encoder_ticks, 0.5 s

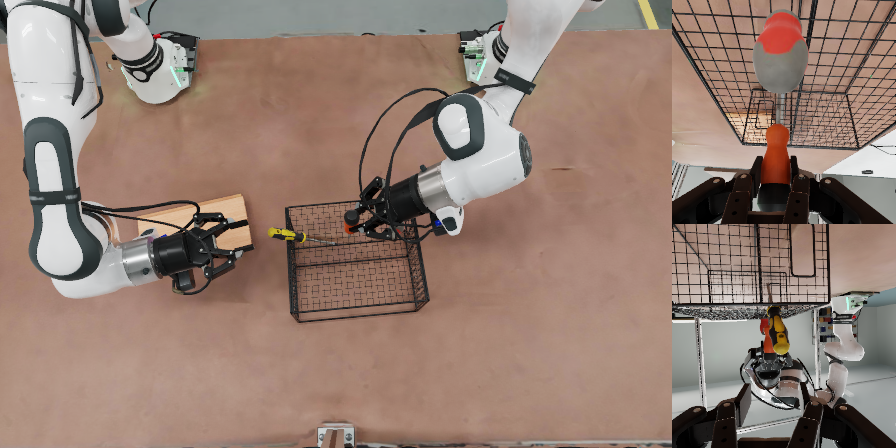R joints 24 41 -21 -94 92 78 48, 582 -163 260, -28 96 -7, -96 -28 3, 52. L joints -23 20 -12 -111 -68 144 -77, 547 57 237, 7 -75 -65, 99 12 -3, 32. Camera 858 30 1040, -36 -1 -93, 1 100 -2
2326,2514,1810,979,3094,2931,2592,52,1787,2274,1917,783,1278,3683,1174,32

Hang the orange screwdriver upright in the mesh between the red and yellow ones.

2326,2514,1810,979,3094,2931,2592,52,1786,2287,1913,774,1259,3709,1201,0
